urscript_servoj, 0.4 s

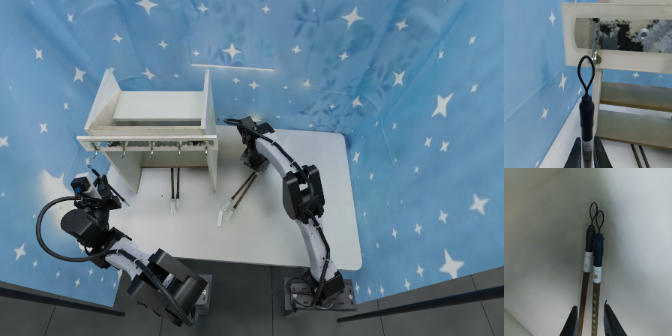R joints 28 137 123 -70 4 56, 440 -8 62, 13 0 -99, -46 -88 -6, 21. L joints 61 62 26 34 49 0, 262 443 254, 98 21 -2, 21 -98 2, 9. Camera -117 10 947, 53 0 -85, 3 -100 2
servoj([0.4878, 2.3867, 2.1429, -1.2177, 0.0764, 0.9750]) # right
rq_move(196) # right
servoj([1.0678, 1.0801, 0.4457, 0.5951, 0.8631, 0.0044]) # left
rq_move(229) # left

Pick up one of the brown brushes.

rq_move(201) # right
servoj([1.0678, 1.0804, 0.4509, 0.5952, 0.8643, 0.0044]) # left
rq_move(255) # left
